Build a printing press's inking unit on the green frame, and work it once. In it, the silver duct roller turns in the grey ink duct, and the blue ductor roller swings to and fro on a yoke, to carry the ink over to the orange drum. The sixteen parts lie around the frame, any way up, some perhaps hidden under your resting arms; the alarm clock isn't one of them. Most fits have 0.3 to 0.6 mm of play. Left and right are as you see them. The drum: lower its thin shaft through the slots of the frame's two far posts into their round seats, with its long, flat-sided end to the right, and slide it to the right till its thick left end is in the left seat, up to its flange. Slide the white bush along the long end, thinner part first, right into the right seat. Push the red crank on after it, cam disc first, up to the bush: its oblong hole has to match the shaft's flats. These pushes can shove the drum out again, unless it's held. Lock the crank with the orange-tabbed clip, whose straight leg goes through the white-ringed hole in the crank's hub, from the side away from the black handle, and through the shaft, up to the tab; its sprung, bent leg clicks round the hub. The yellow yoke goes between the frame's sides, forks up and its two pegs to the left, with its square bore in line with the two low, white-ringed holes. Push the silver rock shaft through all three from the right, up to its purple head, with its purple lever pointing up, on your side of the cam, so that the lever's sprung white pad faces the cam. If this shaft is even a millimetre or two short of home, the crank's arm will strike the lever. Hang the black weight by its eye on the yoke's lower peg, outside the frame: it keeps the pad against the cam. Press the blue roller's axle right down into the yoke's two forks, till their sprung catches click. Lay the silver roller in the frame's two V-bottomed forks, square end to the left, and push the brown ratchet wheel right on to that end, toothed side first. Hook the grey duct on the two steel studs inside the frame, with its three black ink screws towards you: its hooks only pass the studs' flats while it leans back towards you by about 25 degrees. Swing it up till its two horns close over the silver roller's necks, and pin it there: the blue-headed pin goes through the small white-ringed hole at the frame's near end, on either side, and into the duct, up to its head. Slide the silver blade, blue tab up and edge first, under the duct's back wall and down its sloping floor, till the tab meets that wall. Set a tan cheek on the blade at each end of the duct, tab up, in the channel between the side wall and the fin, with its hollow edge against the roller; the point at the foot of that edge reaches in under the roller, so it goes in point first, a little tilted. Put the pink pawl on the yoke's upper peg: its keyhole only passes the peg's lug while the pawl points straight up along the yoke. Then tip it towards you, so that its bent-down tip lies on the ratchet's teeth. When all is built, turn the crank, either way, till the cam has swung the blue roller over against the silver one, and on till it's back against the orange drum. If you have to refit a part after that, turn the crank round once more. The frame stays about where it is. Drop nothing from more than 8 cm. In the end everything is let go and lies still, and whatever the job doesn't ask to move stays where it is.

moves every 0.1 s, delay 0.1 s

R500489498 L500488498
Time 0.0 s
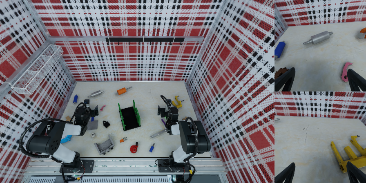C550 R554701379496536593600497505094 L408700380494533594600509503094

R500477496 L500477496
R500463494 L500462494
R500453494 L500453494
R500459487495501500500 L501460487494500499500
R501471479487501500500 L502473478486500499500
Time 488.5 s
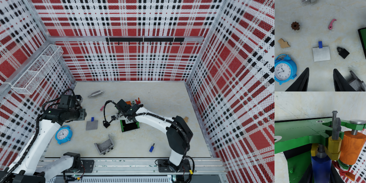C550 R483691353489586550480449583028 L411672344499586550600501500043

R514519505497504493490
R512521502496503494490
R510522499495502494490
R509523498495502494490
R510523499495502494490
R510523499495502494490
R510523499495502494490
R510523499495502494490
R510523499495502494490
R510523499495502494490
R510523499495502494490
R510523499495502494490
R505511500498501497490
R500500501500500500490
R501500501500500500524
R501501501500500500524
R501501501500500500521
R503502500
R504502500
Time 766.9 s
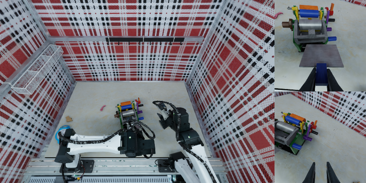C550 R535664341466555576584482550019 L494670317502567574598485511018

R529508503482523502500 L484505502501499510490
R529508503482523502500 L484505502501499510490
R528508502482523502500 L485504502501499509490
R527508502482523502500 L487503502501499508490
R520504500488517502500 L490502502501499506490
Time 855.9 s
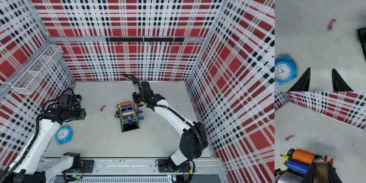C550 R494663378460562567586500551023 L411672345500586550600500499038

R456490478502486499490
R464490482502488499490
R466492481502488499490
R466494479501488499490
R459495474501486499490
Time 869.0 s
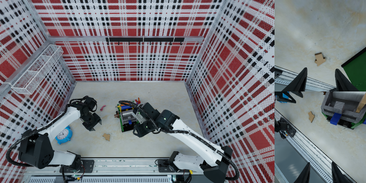C550 R501667313449586510577540550037 L431701334521598497563489577049

R530495492490515504500 L514519485485485493500
R531497495490517505500 L515519485484484492500
R535496503492521505500 L511516486486487494500
R534494506495522506500 L507511487489492496500
R531497512498521504500 L504505490493495498500
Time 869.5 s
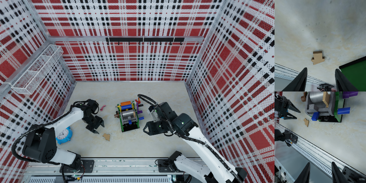C550 R515662315447582521584548527037 L435707332529595489550495587049

R531500518500521503500 L502504490494497499500
R531502525502519499500 L500505489494498500500
R531504529504517497500 L499504489494499500500
R524504526505512496500 L499504488494499500500
R526505528507509492500 L499504488494499500500
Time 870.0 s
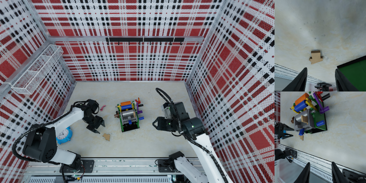C550 R528662323455580539588548504037 L436707332530595490548494587049

R528506531508508488500 L499504488494499500500
R529505532508507487500 L499504488494499500500
R532509533507506484500 L499504488494499500500
R535512533506504482500 L499503490494499500500
R532511528505503483500 L499502492495499500500
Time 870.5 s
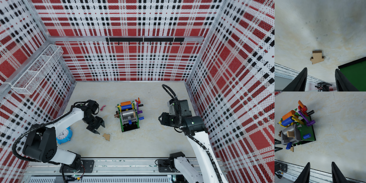C550 R539665332471582549594535498037 L436708331531594488548496588049

R530511525504501482500 L499501494496500501500
R526510521503499482500 L500501495497500501500
R525509519502498483500 L499502496497500501500
R522508517501499485500 L499502497
R516506512501499490500 L499502497
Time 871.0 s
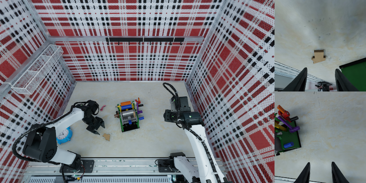C550 R548669339487586550599516497037 L436708330531594487548497588049

R514506510500499491500 L499501497
R513506509500499492500 L499501497
R513506509499499491500 L499501497
R512507509499498492500 L499501497
R512507508499499492500 L499501497
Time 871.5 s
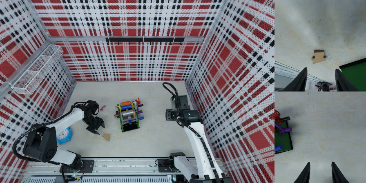C550 R551671341494586550600507499037 L436708330531594487548497588049

R513506508499499492500 L499501497
R511506507499499493500 L499501497
R509505506499499495500 L499500498
R506504505499499496500
R505503504
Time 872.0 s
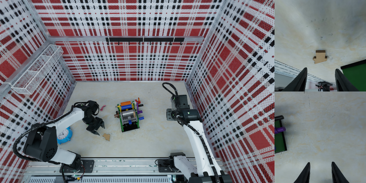C550 R553672342499587550600502500037 L436708329530594485548499588049

R504503504
R504503504
R504503504
R503503504
R503503504
R503503503
R503503503
R503503503
R503503503
R503503503
R503502503
R503501502
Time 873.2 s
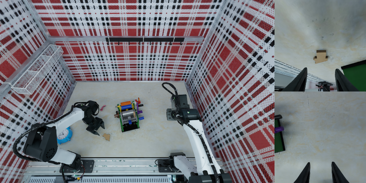C550 R554672343500587549600500500037 L435708329530594484548499588049

R502500501
hold
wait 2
L503509499
L506516498500499500500
L506518498
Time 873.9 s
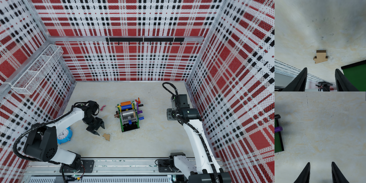C550 R555673343500587549600499500037 L436709329530594485548499588049

L506520497
L505518499
L506517499501498500500
L505515499
L505513499
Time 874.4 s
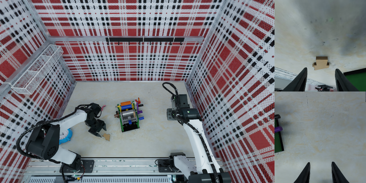C550 R555673343500587549600499500037 L438715328530594484547500588049

L504513499
L503513498
L503514498
L502511498
L502508499
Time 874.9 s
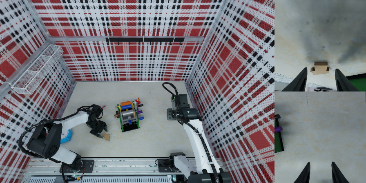C550 R555673343500587549600499500037 L439718328530594484546500589049

L501505499
L500505498
L500505497
L500505497
L500504497
L500504497
L500504497
L500504497
L500504497
L500504497
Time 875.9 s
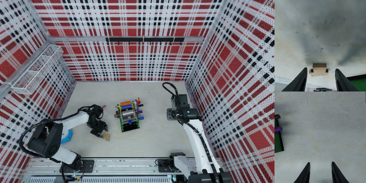C550 R555673343500587549600499500037 L439719328530594485546499589049

L499503498
hold
hold
L500501500501500500460
L500501500501500500460
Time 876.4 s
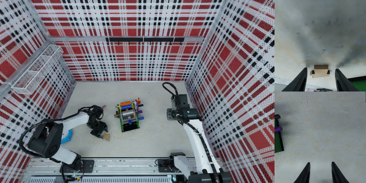C550 R555673343500587549600499500037 L439719327530594485546500589031

L500500500500500500470
L500500500500500500478
L500500500501500500478
L500500500501500500478
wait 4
L499487500
L499475500
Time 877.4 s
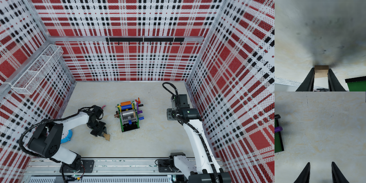C550 R555673343500587549600499500037 L439719327531594485546499589023

L503461502505505499490
L507451505510509497490
L510452507515514496490
L509457505517516497490
L509462505517518497490
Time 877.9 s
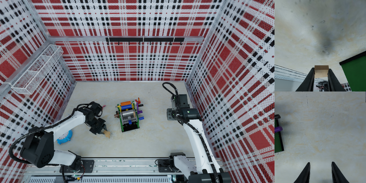C550 R555673343500587549600499500037 L443705329534594494554486583023

L510463507519519497490
L510463510520519497490
L511463511522519496490
L512464513522519496490
L512465514523519495490
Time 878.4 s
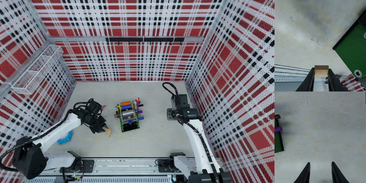C550 R555673343500587549600499500037 L447694329539592505569467565023

L513466515523519495490
L514466516525519495490
L516465517526520494490
L517464518527520493490
L518464520527520493490
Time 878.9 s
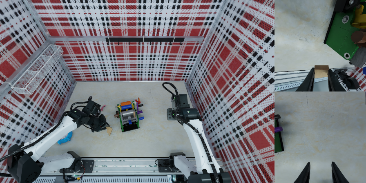C550 R555673343500587549600499500037 L451687331545588516579453540023

L519463520528520493490
L520463519528520492490
L521461518528521491490
L521460517528521491490
L521461516528522491490
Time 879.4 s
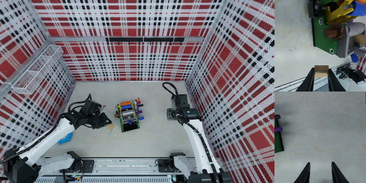C550 R555673343500587549600499500037 L455681334554580525581442510023

L521461516529522491490
L522461515529522490490
L521461515529522490490
L521462514529522490490
L521463513529522490490
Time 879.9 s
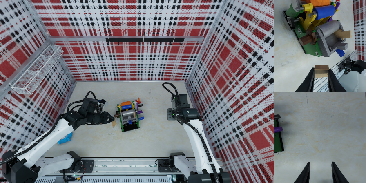C550 R555673343500587549600499500037 L461673337566569529575438476023

L519464513529521490490
L519466514529521490490
L518468513528521491490
L519471513528522491490
L519474513528522491490
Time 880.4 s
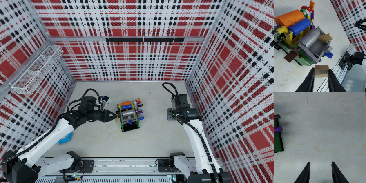C550 R555673343500587549600499500037 L467667339578556528561442446023

L519475513529522491490
L518476512530522491490
L518477511530522490490
L518478511530522490490
L516482510528520490490
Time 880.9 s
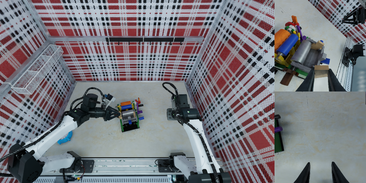C550 R555673343500587549600499500037 L473665342587545520542455421023

L513485508525518491490
L510487507522515492490
L506488506518511493490
L504491505514507494490
L502493504511505495490
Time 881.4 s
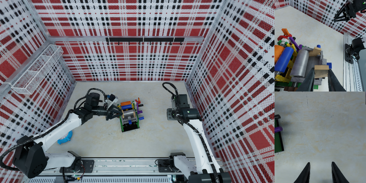C550 R555673343500587549600499500037 L476666344592538514528466410023

L501494505509504495490
L501491505508503496490
L501490505508503496490
L502488505508502496490
L501488505507502496490
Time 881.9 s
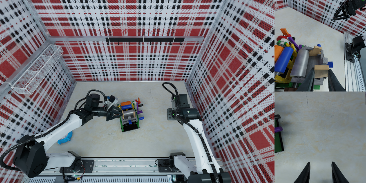C550 R555673343500587549600499500037 L476668343592537514526468409023

L501488505507502496490
L501488505507502496490
L501488505507502496490
L501488505507502496490
L501488505507502496490
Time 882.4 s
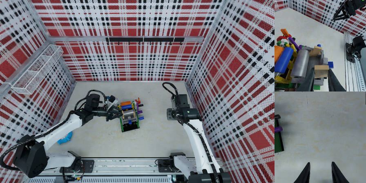C550 R555673343500587549600499500037 L476668344592537514526468409023

L501488505506502496490
L501488504506502496490
L501488504506502496490
L501488504506502496490
L501487504506502496490
L501487504506502496490
L501487505506502496490
L501487505506502496490
L501487505506502496490
L501487504506502496490
L501487505506502496490
L501488504506502497490
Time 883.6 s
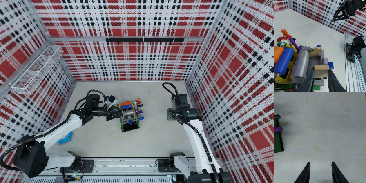C550 R555673343500587549600499500037 L476667344592536514526469409023

L501489504505502497490
L501490504505502498490
L501490504505502498490
L502490504505502498490
L502483506508502496490
L503477508511503495490
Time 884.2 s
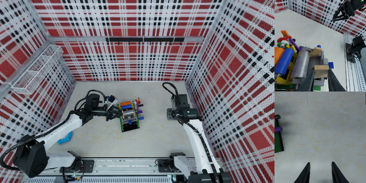C550 R555673343500587549600499500037 L476667344592536514525469408023

L503477508510503495490
L503478508510503495490
L502483506507502497490
L501488504504501498490
L500490503502500499490
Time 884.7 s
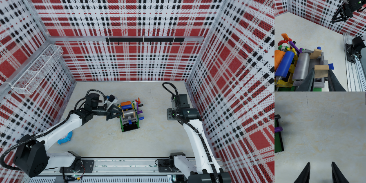C550 R555673343500587549600499500037 L476666344593534513524471407023

L500490503
L500490503
L500489503503500498490
L500488504503500498490
L500488504503500498490
L501488504504500498490
L501488504504500498490
L500488504504500498490
L500488504504500498490
L501488504504500498490
L501488504504500498490
L500488504504500498490
L500488504504500498490
L500488504504500498490
L501488504504500498490
L501488504504500498490
L500489504503500498490
L500489504503500498490
L501488504504500498490
L501489503504500498490
L501488503504500498490
L501488503504500498490
L501488503504500498490
L501488503504500498490
L501489503504500498490
L502484505506500497490
L502481507507500496490
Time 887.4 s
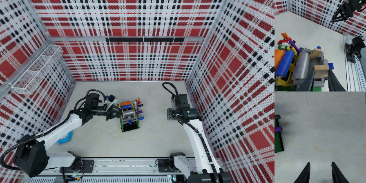C550 R555673343500587549600499500037 L476666344593534513524471407023

L502482506507500497490
L501486504505501497490
L500492502502500499490
L499496500499500500490
L499497500
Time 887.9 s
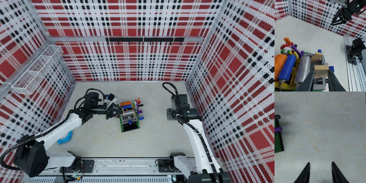C550 R555673343500587549600499500037 L476663345594532515524473407023

L499497500
L499497500
L500497500
L500496500
L500497500
